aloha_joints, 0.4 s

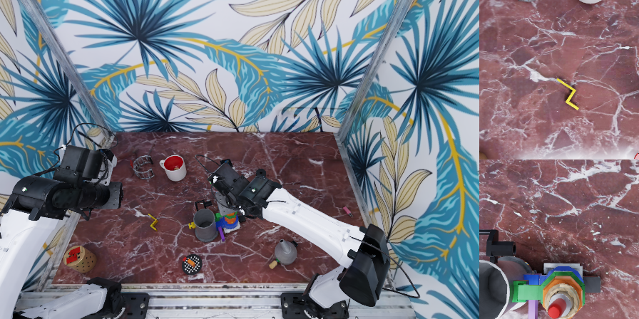R joints 52 85 78 -53 16 29, 263 -46 214, 50 21 -84, 33 -94 -4, 28. L joints -13 62 81 -79 -7 -12, 232 268 288, 50 -1 -87, 0 -100 0, 23. Camera -109 -65 883, 62 -1 -78, 0 -100 1
[-0.234, 1.084, 1.411, -1.372, -0.116, -0.209, 0.25, 0.910, 1.486, 1.358, -0.926, 0.281, 0.506, 0.29]

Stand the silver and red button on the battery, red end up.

[-0.234, 1.084, 1.411, -1.372, -0.116, -0.209, 0.25, 0.894, 1.534, 1.304, -0.867, 0.272, 0.487, 0.30]
